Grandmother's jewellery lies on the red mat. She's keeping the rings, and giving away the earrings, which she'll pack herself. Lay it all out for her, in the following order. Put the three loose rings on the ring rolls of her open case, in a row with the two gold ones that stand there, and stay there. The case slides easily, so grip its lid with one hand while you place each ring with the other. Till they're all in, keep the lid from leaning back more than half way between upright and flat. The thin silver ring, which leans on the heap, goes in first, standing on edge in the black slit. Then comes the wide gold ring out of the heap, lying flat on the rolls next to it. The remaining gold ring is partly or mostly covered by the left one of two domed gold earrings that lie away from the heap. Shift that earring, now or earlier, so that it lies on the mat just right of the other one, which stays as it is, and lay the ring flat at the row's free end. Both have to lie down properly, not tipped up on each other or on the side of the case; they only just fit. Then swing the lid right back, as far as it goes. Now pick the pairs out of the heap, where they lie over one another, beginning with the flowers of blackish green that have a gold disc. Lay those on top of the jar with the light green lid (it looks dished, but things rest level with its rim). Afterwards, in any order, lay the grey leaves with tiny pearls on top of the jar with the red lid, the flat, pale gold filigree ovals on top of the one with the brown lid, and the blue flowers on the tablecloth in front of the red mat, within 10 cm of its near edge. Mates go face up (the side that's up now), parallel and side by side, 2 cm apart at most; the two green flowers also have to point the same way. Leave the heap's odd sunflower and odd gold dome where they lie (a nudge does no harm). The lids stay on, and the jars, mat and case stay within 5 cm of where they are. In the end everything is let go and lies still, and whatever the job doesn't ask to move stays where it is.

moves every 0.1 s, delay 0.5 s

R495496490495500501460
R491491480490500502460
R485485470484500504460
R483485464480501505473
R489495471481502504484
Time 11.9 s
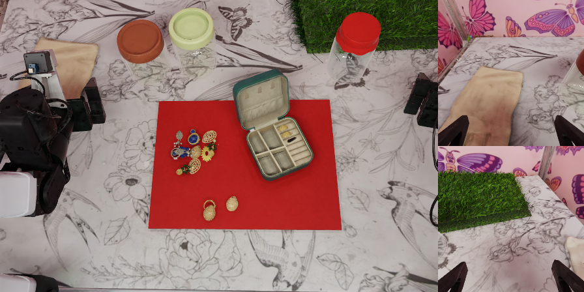C568 R591654343524543587597496475095 L425654348489538592599507509095

R489505464477503504500
R487508458473504504500
R488502465478503503500
R486496466482504503500
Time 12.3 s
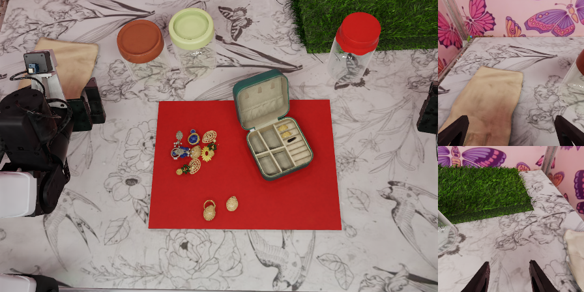C568 R587650337521550584597497477039 L425654348489538592599507509095

R483499463482504502500
R480500463482504502500
R479499465484505501500
R479500465484506500500
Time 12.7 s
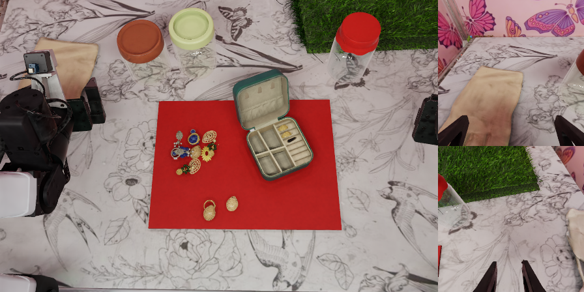C568 R580648329517566573598498479029 L425654348489538592599507509095

R476504464483506500500
R487503474487506499500
R487502474488507500500
R484499473489506500500
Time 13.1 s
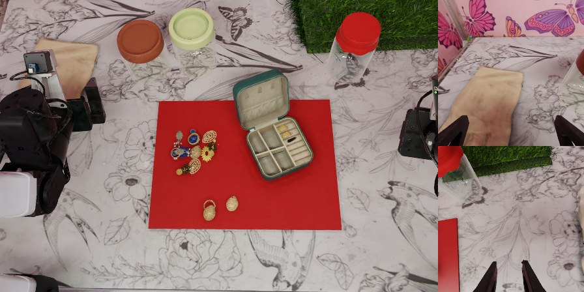C568 R572648319513579560598498481029 L425654348489538592599507509095

R474497470488504501500
R480497476490504501500
R480498475489506501500
R476499473488506501500
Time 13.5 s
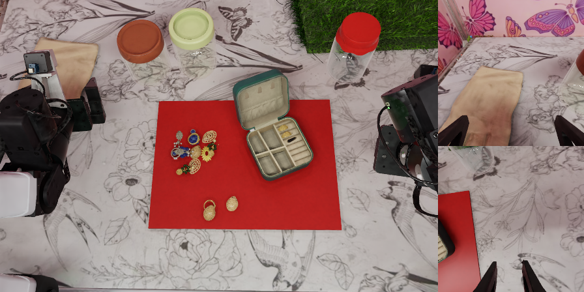C568 R562650311511587547598497481029 L425654348489538592599507509095

R469499470486504502500
R466500473487505502500
R466500476487505501500
R464501479488505501500
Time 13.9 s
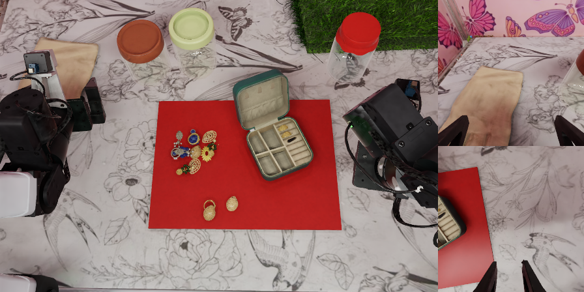C568 R554650303510592538598497481029 L425654348489538592599507509095

R462501482488505501500
R462502483489505500500
R461502483489504500500
R476501487492504500500
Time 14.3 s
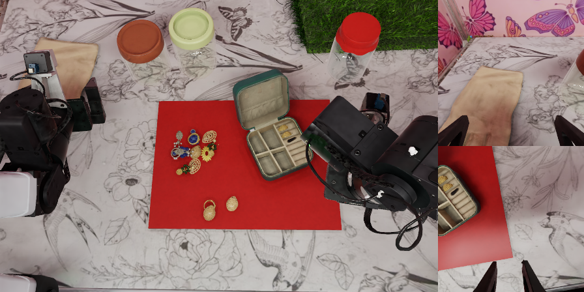C568 R542651297508596527598497480029 L425654348489538592599507509095

R476501488492503499500
R473501488491503499500
R462503487490502499500
R474503488492502499500
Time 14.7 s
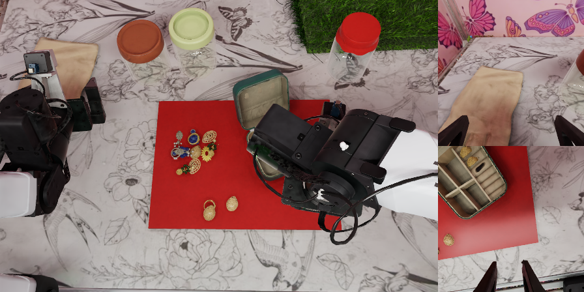C568 R528652293506598517598498479029 L425654348489538592599507509095

R477504489493502498500
R474505491493502498500
R464507493493501498500
R475506493494501498500
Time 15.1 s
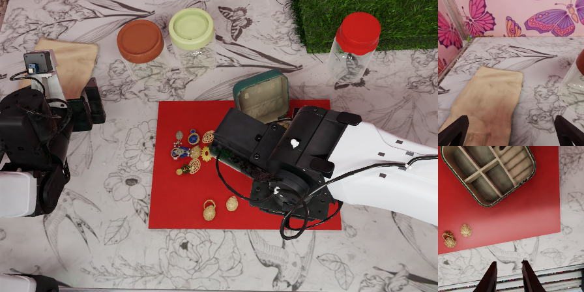C568 R514654291503600508597499478029 L425654348489538592599507509095

R480508493494501497500
R482508494495501497500
R478509496495501497500
R482510495496501497500
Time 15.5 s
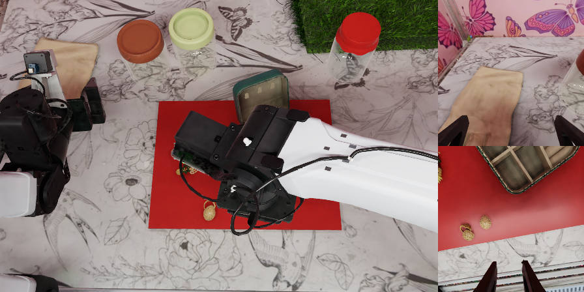C568 R503656290501600503597499477029 L425654348489538592599507509095

R488508495496501497500
R492506496497501498500
R493505497
R494506497
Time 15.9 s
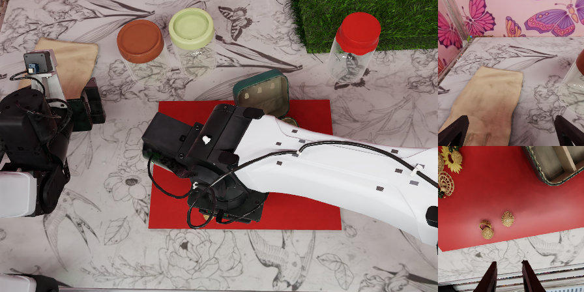C568 R494660290500600499597500477029 L425654348489538592599507509095

R493506497499500499500
R493506497
R496504497
R498503498
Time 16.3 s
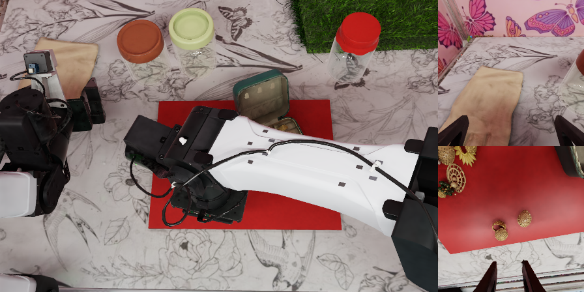C568 R490662290500600497597499476029 L425654348489538592599507509095

R500501498
R501500500500500497500
R503500502502500496500
R503501501501500496500
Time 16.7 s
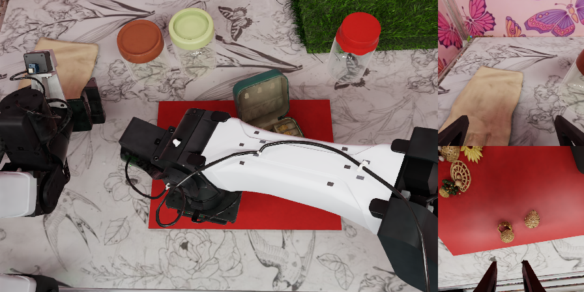C568 R488664290499600497597500476029 L425654348489538592599507509095

R504502501501500496500
R504502501501500496500
R504501500501500496500
R504501501501500496500
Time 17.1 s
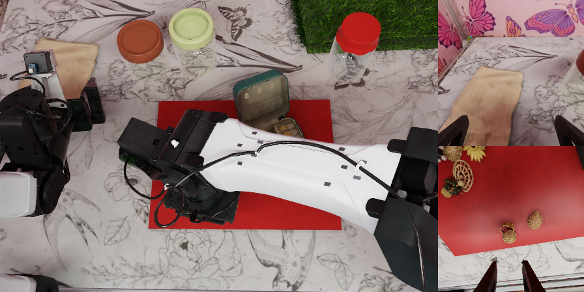C568 R487664290498600497597501476029 L425654348489538592599507509095

R504501501501500496500
R505501500501500496500
R505501499501500497500
R504500499
R502500499
hold
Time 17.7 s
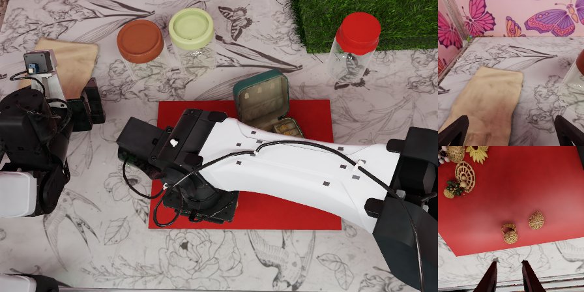C568 R487664291499600497597501476029 L425654348489538592599507509095

hold
hold
hold
R499504502501500503500
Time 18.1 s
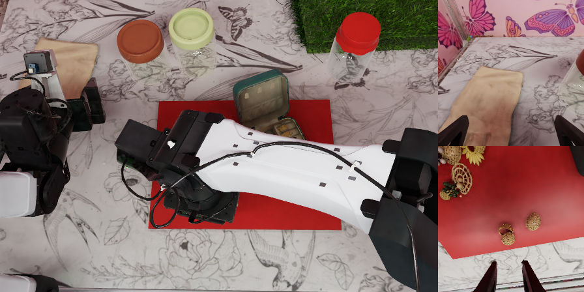C568 R488664290501600498597498476029 L425654348489538592599507509095

R498507504502500506500
R498512504502499506500
R497512504501499505500
R493507505501499504500
R494507505
R497510503500499501500
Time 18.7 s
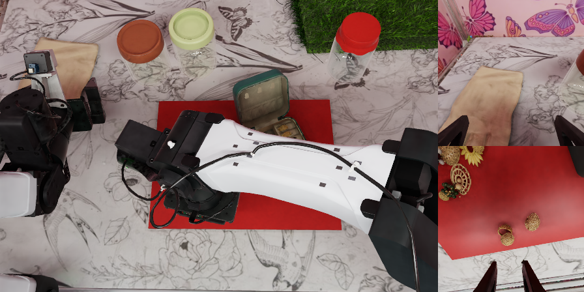C568 R488665290501600498597498476029 L425654348489538592599507509095

R499513503499499499500
R500514502
R500512502499499499500
R498509503499499500500
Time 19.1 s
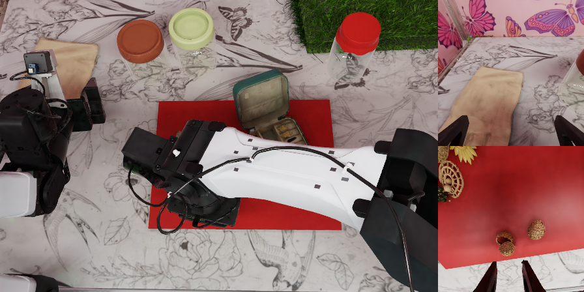C568 R488669291499600499597501476029 L425654348489538592599507509095

R498508503499499500500
R498506503
R497503503
R496500503
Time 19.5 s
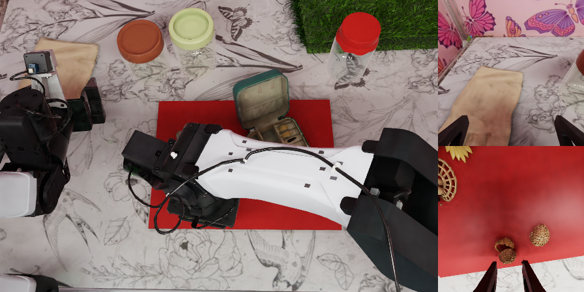C568 R488672290501600498597498476029 L425654348489538592599507509095

R496500503
R496499504
R496500503
R497500502
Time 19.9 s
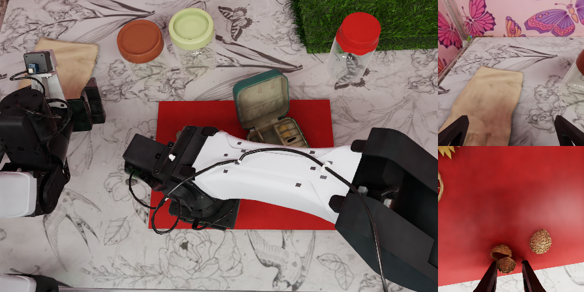C568 R489674290503600497597496476029 L425654348489538592599507509095

R499501501
hold
hold
hold
hold
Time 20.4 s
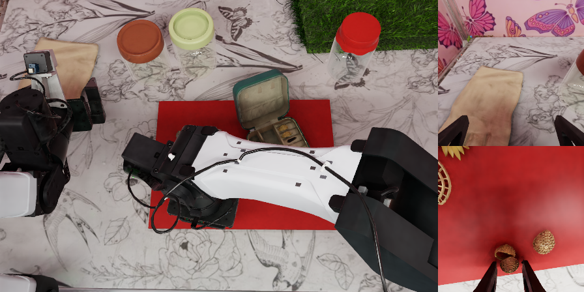C568 R488674291502600498597497477029 L425654348489538592599507509095

hold
R500500499500501499495
R500500499500500499495
R500500500500501499495
R501499500500500500495
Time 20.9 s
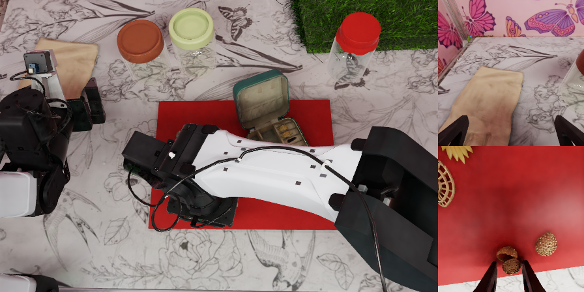C568 R487674291501600498597498477029 L425654348489538592599507509095

R501499499500500500495
R501499499500500500495
R501499499500500500495
R501499500500500500495
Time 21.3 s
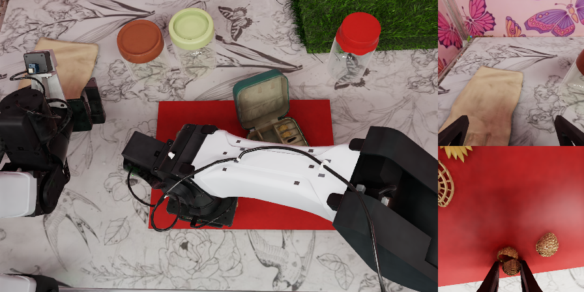C568 R487675291502600498597498477024 L425654347489538592599507509095

R501499499500500500495
R499486500502500503508
R497472502503500507500
R502471500503501506500
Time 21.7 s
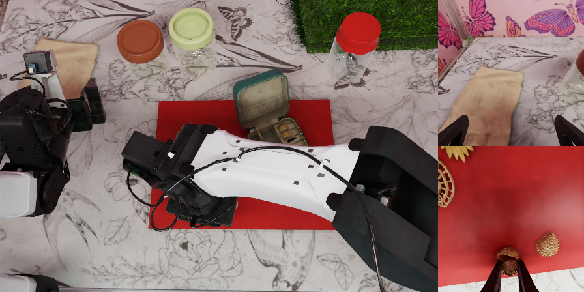C568 R487675291501600498597498477020 L425654347489538592599507509095

R507472497503501505500
R508478496502500504500
R507483497501500503500
R500483501502500504500
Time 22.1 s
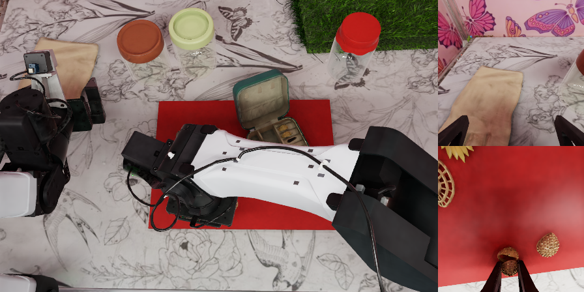C568 R487674291501600498597498477020 L425654347489538592599507509095

R493480503503500506500
R494486503502500504500
R495490503502500503500
R495493502501500502500
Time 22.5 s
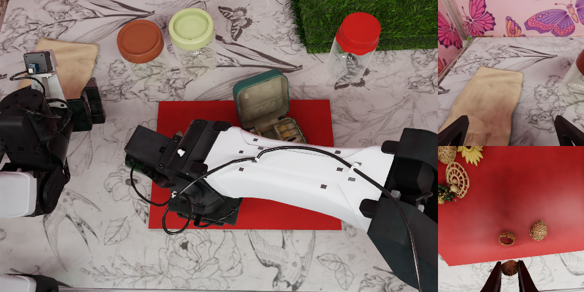C568 R488668291497600500597503477020 L425654347489538592599507509095

R496496502
R497499502501500501500
R498502502500500500500
R498503501
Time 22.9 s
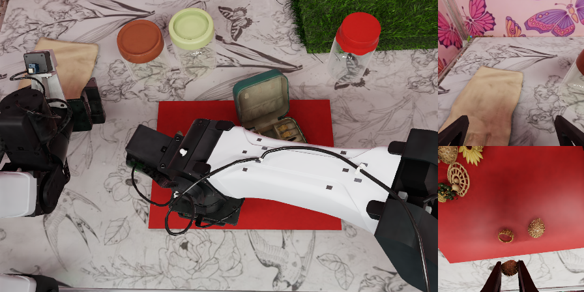C568 R488667291497600500597503477020 L425654347489538592599507509095

R497502501
R497502501
R497502501
R497502502
R497501501
R497501501
R498500501
R498500501
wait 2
R511493501
R522485502501500502500
R533487504501500501500
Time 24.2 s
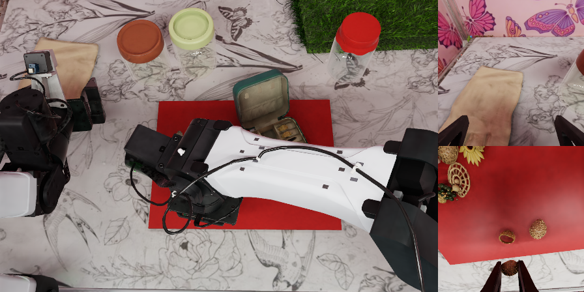C568 R488668291497600500597503477020 L425654347489538592599507509095

R540486506
R536491508502500502500
R534499507
R526505505
R521507504501498501500
R508509505501497500500
R499511506500497499500
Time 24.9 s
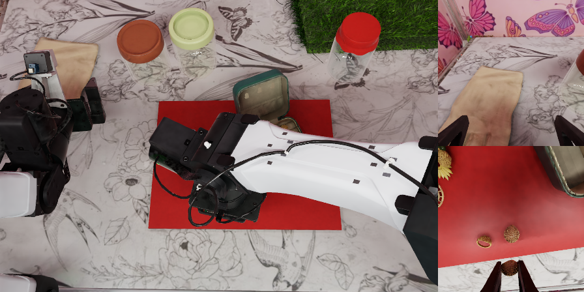C568 R497667292498600499597501475020 L425654347489538592599507509095

R497511504
R499513503499499498500
R501507502
R500502502
